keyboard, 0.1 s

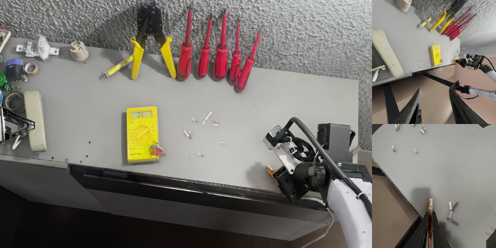R 203 991 228, -37 89 26, 77 14 63, 6. L -312 829 281, 70 67 24, 70 -71 -8, 50. Camera 1023, 0 94 33, 100 0 0

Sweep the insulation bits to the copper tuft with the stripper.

R> a1 f2 i1 l1 x6
